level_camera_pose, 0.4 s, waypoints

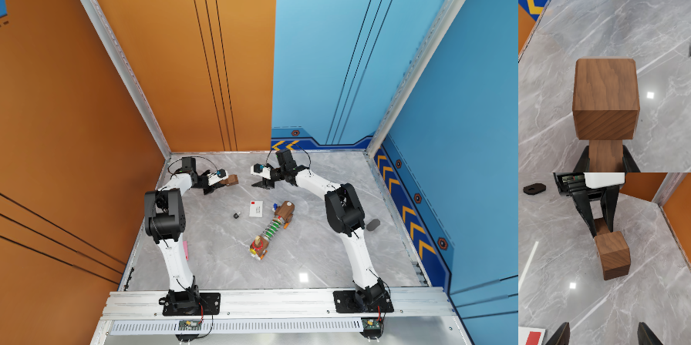R -35 784 590, -88 46 13, 1 -26 96, 55. L -191 824 600, 66 64 40, 25 31 -92, 22. Camera 892, -1 78 63, 100 2 0
R491696398412546513501474596055 L452706400566564540525531408022

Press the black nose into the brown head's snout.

R480697396407537505491463592056 L453705396577556530509537408000
